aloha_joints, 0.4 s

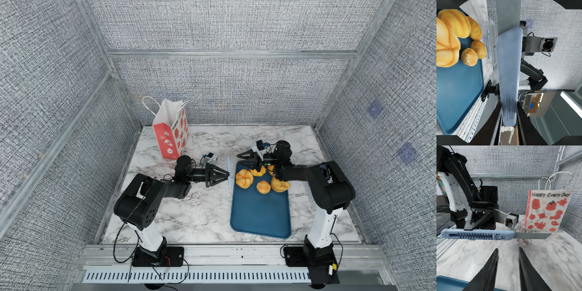R joints 16 110 53 57 -74 1, 354 -35 187, 1 100 -1, 100 -1 -2, 31. L joints -21 99 35 61 70 -90, 272 28 183, -3 -100 -1, 4 -1 100, 23. Camera -133 60 876, 63 0 -77, 0 -100 0
[-0.375, 1.720, 0.619, 1.062, 1.223, -1.576, 0.25, 0.281, 1.921, 0.919, 0.997, -1.288, 0.018, 0.33]

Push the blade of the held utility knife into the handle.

[-0.373, 1.703, 0.623, 1.054, 1.225, -1.562, 0.00, 0.286, 1.923, 0.919, 1.013, -1.282, 0.030, 0.31]
